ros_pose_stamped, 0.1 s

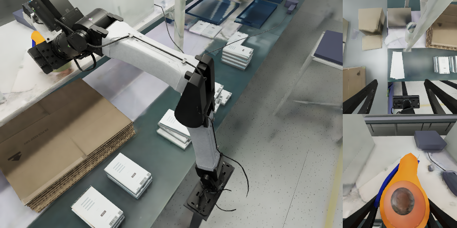R 510 -240 468, 83 0 -55, 0 -100 -1, 84. L 275 357 422, 50 -2 -87, -2 -100 1, 94. Camera -44 -4 834, 35 -53 -77, -82 -57 1
right_pose: {position: {x: 0.5097, y: -0.2400, z: 0.4678}, orientation: {x: -0.881, y: 0.002, z: -0.473, w: 0.003}}
right_gripper: {position: 0.0839}
left_pose: {position: {x: 0.2753, y: 0.3570, z: 0.4225}, orientation: {x: 0.966, y: -0.007, z: 0.258, w: 0.006}}
left_gripper: {position: 0.0944}

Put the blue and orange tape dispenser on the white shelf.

right_pose: {position: {x: 0.5133, y: -0.2394, z: 0.4559}, orientation: {x: -0.882, y: 0.000, z: -0.470, w: 0.003}}
right_gripper: {position: 0.0737}
left_pose: {position: {x: 0.2752, y: 0.3569, z: 0.4226}, orientation: {x: 0.966, y: -0.008, z: 0.258, w: 0.006}}
left_gripper: {position: 0.0946}
